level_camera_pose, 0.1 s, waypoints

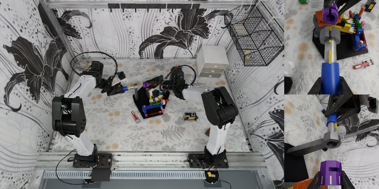R 31 753 524, -94 25 21, -12 -86 49, 33. L -123 755 491, 70 69 17, 25 -2 -97, 26. Camera 903, -1 86 52, 100 1 0
R508688381406525521488414549033 L469689373570569517525498403026

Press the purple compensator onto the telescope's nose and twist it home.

R508688381405524522489413548000 L469688373570570517525499403000
